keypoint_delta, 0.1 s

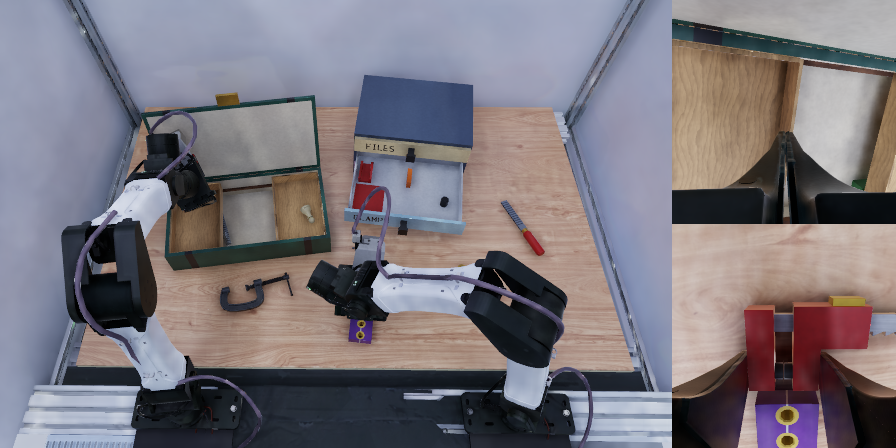R 41 955 383, 8 85 52, 99 -2 -12, 48. L -290 887 612, 10 78 62, 90 -34 27, 0. Camera 974, -1 85 52, 100 1 0

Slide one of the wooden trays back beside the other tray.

R502464503544501493454502504 L490501490501498501501498501
